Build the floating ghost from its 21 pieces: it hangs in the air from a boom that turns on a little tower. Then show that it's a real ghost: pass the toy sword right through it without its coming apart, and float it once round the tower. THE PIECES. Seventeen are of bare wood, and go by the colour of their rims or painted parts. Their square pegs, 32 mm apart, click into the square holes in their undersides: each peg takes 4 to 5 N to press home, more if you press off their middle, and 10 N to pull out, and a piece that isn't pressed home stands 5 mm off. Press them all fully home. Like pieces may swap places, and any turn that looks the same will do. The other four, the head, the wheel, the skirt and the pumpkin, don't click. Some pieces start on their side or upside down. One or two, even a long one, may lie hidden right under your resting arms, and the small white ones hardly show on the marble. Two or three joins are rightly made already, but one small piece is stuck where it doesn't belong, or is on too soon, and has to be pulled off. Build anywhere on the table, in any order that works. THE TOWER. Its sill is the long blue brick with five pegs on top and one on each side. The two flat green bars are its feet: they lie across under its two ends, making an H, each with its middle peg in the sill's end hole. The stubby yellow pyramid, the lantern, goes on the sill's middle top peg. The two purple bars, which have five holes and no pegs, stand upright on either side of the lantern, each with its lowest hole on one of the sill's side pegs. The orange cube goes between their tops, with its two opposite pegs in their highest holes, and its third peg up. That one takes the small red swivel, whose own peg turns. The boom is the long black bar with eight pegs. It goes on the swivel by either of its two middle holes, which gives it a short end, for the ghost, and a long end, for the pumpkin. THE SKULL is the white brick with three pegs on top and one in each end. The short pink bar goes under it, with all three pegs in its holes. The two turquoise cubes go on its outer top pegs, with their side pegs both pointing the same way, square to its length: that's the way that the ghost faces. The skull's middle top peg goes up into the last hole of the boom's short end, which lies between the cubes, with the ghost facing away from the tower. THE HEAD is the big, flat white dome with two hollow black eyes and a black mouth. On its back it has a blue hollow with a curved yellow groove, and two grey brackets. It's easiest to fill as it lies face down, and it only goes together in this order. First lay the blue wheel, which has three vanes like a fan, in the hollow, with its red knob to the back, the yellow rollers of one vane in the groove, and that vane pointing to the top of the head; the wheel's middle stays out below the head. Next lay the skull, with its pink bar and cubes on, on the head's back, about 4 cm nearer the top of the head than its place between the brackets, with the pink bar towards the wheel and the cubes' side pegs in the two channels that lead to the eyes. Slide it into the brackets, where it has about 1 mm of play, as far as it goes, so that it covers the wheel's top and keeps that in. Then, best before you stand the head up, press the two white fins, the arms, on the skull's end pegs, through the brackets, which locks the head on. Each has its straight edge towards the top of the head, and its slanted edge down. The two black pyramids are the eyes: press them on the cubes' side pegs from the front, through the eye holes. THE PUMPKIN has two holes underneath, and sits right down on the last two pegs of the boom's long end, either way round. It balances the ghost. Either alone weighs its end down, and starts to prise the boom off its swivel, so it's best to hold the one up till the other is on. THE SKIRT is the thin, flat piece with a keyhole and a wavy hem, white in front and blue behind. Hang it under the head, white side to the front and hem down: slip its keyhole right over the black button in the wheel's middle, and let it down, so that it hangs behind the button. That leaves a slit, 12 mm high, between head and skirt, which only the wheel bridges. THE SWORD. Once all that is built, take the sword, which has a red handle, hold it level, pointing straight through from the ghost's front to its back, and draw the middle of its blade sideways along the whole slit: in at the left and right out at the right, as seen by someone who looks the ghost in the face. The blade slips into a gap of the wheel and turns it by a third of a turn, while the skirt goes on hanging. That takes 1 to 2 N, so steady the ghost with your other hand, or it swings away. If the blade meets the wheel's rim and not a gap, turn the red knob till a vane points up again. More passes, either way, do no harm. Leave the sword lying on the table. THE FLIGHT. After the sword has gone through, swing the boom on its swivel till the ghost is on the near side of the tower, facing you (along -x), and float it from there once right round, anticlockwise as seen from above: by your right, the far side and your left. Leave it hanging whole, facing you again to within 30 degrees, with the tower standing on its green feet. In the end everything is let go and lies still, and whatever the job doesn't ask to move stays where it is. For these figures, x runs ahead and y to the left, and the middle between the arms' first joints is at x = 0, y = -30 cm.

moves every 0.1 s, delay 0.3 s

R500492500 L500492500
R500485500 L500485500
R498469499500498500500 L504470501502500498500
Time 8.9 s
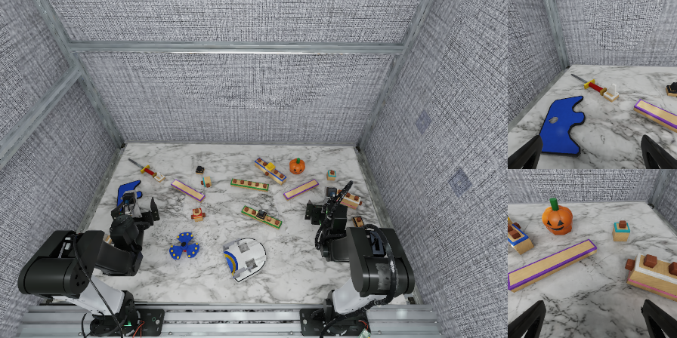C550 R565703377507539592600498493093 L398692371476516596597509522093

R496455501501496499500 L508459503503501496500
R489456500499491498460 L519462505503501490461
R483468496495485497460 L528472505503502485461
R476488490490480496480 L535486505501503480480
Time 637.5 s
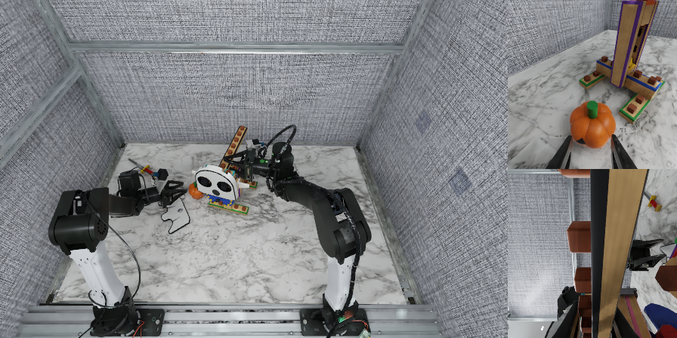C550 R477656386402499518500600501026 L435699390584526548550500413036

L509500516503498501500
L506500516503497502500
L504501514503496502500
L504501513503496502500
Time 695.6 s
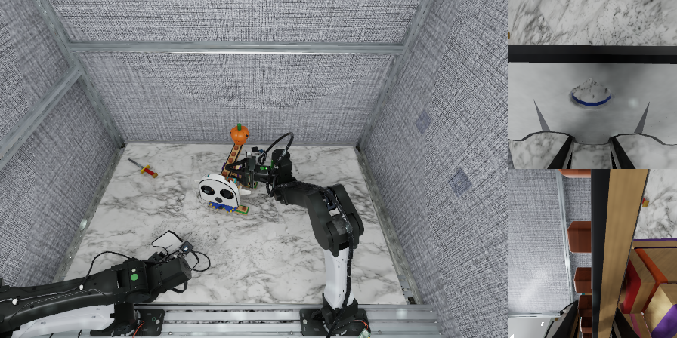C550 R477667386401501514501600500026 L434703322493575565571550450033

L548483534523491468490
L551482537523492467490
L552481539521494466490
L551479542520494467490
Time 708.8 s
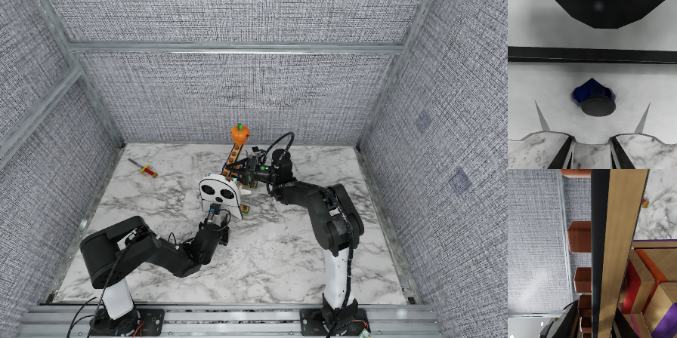C550 R477667386401501514501600500026 L472705364520536591598499479033

L500501500
L500500500500499500490
L499501500
L499503500499499500490
L499504500
L499505499
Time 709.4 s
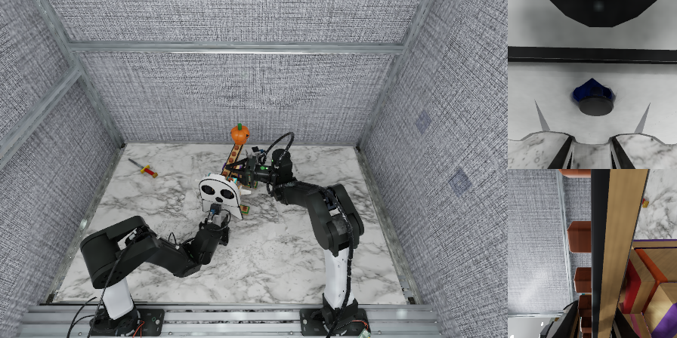C550 R477667386401501514501600500026 L472706364521536591598499478033

L499505499498499500490
L499505499
L499504499
L499504499
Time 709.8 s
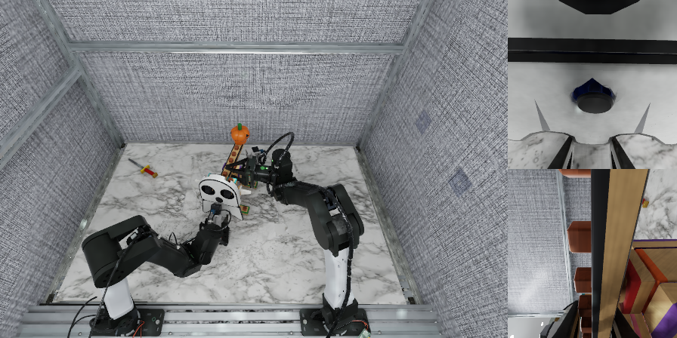C550 R477667386401501514501600500026 L473706364521536591598500478033

L499504499
L499504499
R500502500 L499504499498500500514
R500504500498500499490 L499503499499500500512
R500509499496500499490 L499503498499500500511
R500515499494500498490 L498503499
R501520499492500497490 L496502492
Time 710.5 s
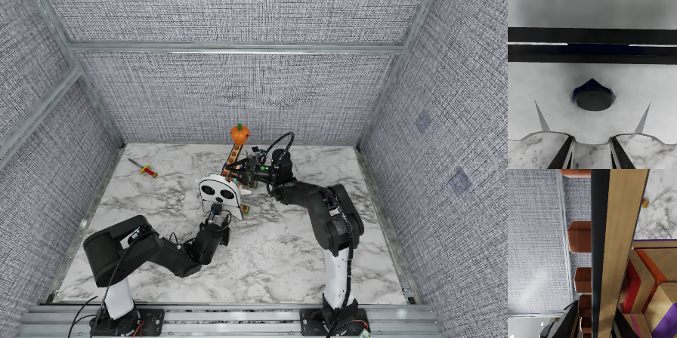C550 R477667386401501514501600500026 L473707364521537591598499478039

R501526499489500496490 L495500486
R501531499487500496490 L491498473
R501537498485500495490 L486495462501498500500
R502542498483500494490 L485493468501497500500
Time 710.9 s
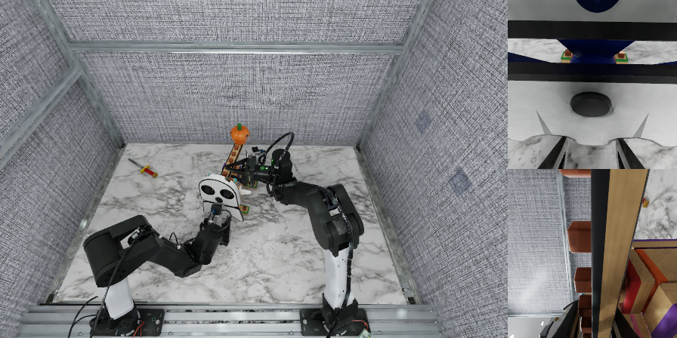C550 R477667386401501514501600500026 L473707364521537590597499477044

R502547498481500493490 L485495481501495501500
R502549498480500493490 L485499492500495502500
R502552498479500493490 L484503495500495503500
R502550498480500493490 L485503495499496503500
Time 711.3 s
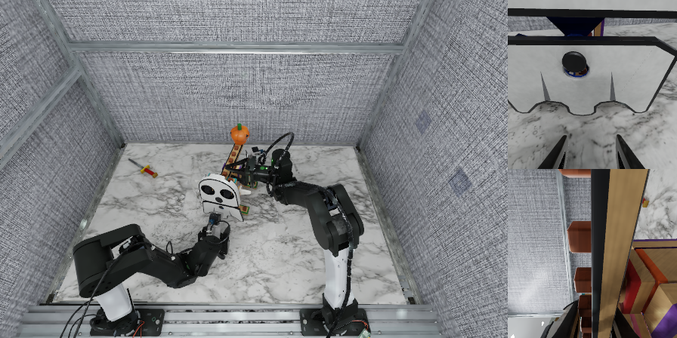C550 R477667386401501514501600499026 L474705355525536590596498474044

R502549498480500493490 L487503495499496502500
R502540498484500494490 L488502495500496502500
R501533499487500496490 L488502496500497502500
R501533499487500496490 L488502496500497502500
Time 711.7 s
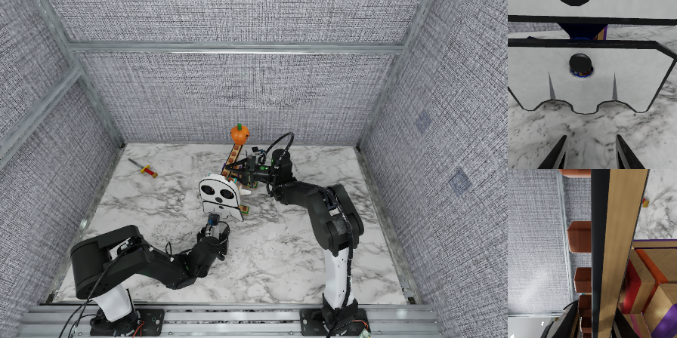C550 R477667386401501514501600500026 L473705355524535590597498476044

R501527499490500497490 L488502496499497502500
R501522499492500497490 L489502495499497502500
R501519499494500498490 L489502495500497502500
R501516500495500498490 L489502495500497502500
R501515500496500498490 L489502496500497502500
R501512500497500499490 L489502496500497502500
R501509500498500499490 L489502496500497502500
R501506500500500500490 L489502496500497502500
R501504500 L489502496500497502500
R501504500 L489502496500497502500
R501504501 L491501496
R502505502 L495499498
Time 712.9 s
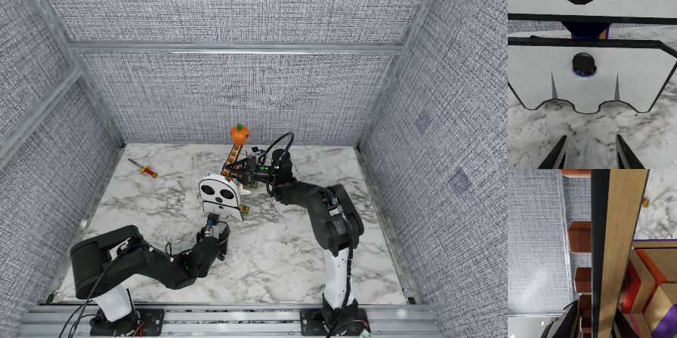C550 R477667386401501514501600500026 L472705355522536591597498477044

R504505503 L497499499
R504504503 L498501499
R504505503 L498501499
R504504503 L498501499
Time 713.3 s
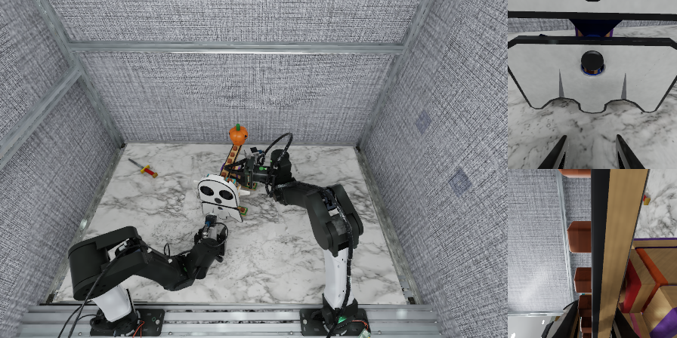C550 R476667385401501513501600499026 L470705354520535591598499479044

R504504503 L498501499
R504504503 L498501499
R504504503 L498501499
R504505503 L498501499
R504504503 L498502499
R504504503 L498502499
R504504503 L498502499
R503504503 L499502499
R503504503 L498502499
R502504502 L498502499
R502504502 L499502499
R502504502 L499502499
R502504502 L499502499
R502504502 L499502499
R502504502 L499502499
R501504501 L499502499
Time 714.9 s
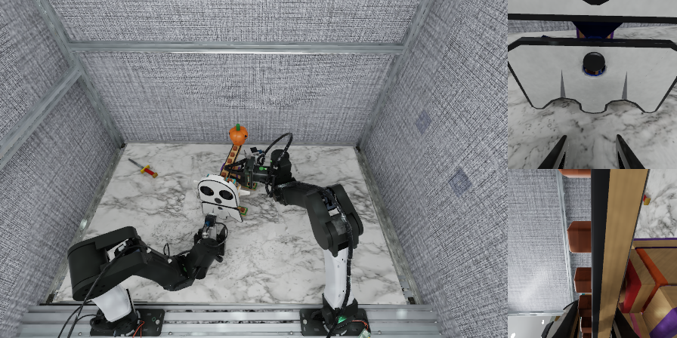C550 R476667385401501513501600500026 L470705354520535591598499479044

R502504501
R502508501498501499490
R502512501496501498490
R502515501495501498490
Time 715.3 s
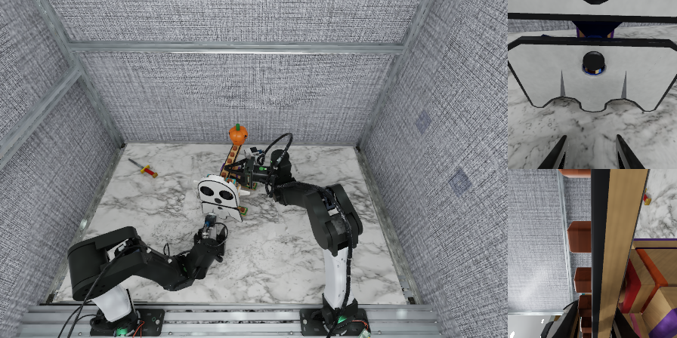C550 R476667385401500513500600500026 L470705354520535591598499479044

R502518501494501497490
R502520501493501497490
R502523501492501496490
R502525501491501496490
R502525500491501496490
R502525501491501496490
R502525501491501496490
R502525501491501496490
R502524501491501496490
R501524501491501496490
R501524501491501496490
R501524501491501496490
R501524501491501496490
R501524501491501496490
R501524501491501496490
R501523501491501496490
R501523500491501496490
R501523500490501496490
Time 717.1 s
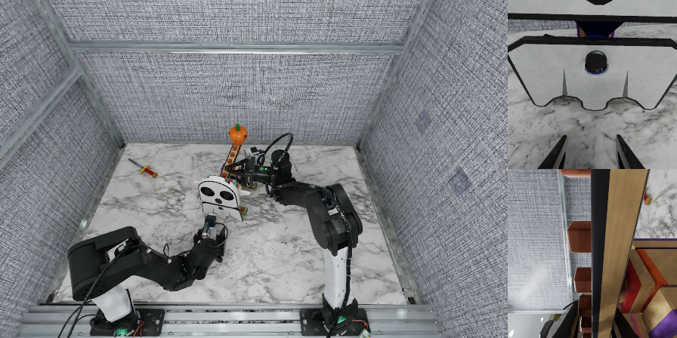C550 R477667385401500512500600501026 L469705354520536591598499479044

R501523500490501496490
R501523500490501496490
R501523500490501496490
R501523500490501496490
R501522500490501496490
R501522500490501496490
R501522500490501497490
R501522501490501497490
R501522501490501496490
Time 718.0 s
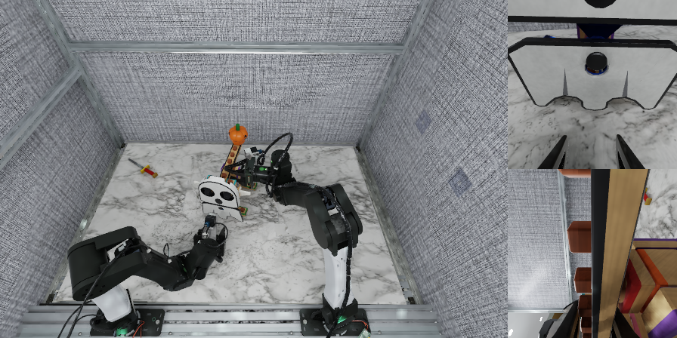C550 R477667385401500512500600502026 L469705354520536591598499479044

R501521501489501496490
R501521501489501496490
R501519500490501497490
R500517499491500497490
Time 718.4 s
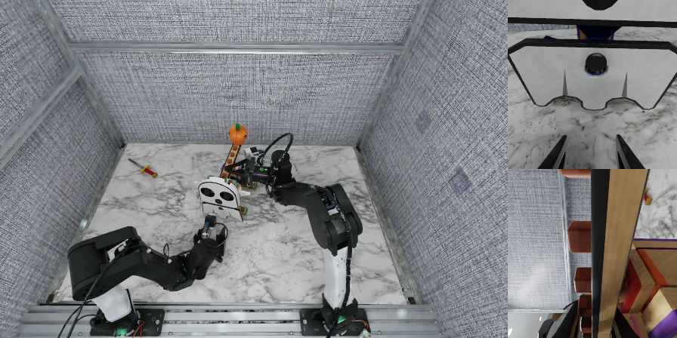C550 R477667385401500512500600503026 L469705354520536591598499479044

R500515498492500497490
R500513498492500498490
R500513498492500497490
R500513498492500497490
R500513498492500497490
R500513498492500497490
R500513498492500497490
R500513498492500498490
R500513498492500498490
R500513499492500498490
R500513499492500497490
R500510498493500498490
R500507498494499498490
R500504498496499499490
R500501498497499499490
R499501497497499499490
R499501497497499499490
R499501498497499499490
R500501498496499499490
R500501498496500499490
R500501498496499499490
R500501498496499499490
R500501498497500499490
R500501498496499499537
R500501498497499499537
R500501498497500499529
R499515500491500497500
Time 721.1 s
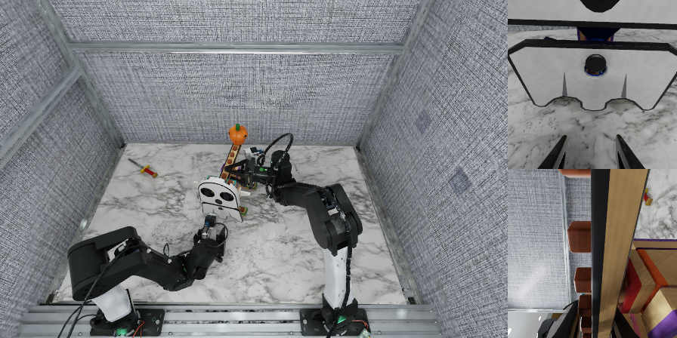C550 R477667385401500512500600504029 L469705354520536591598499479044

R499515500491500497500
R499515500491500497500
R499515500491500497500
R499515499491500498500
